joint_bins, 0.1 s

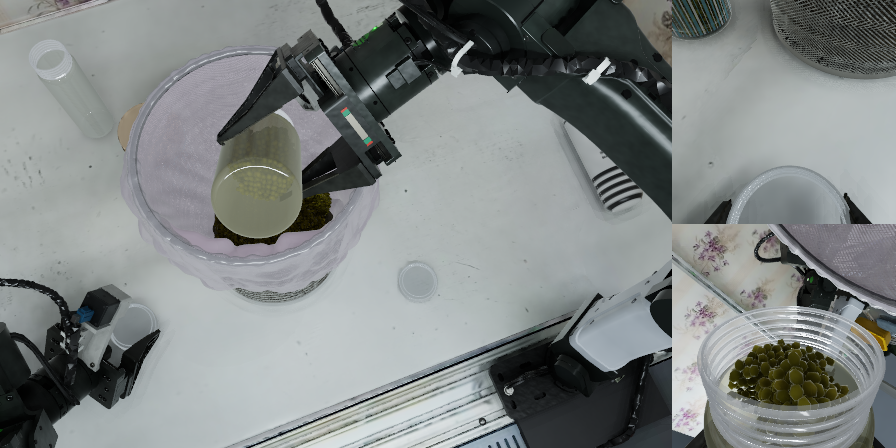R joints 27 91 105 -66 -64 88, 224 -13 391, -18 92 -36, -67 -38 -64, 61. L joints 0 73 12 9 40 39, 237 195 35, 48 -64 -61, -80 -59 -1, 57. Camera 13 9 835, 31 -12 -94, -35 -94 0

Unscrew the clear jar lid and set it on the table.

128 137 141 125 129 147 57 129 133 126 132 129 128 46
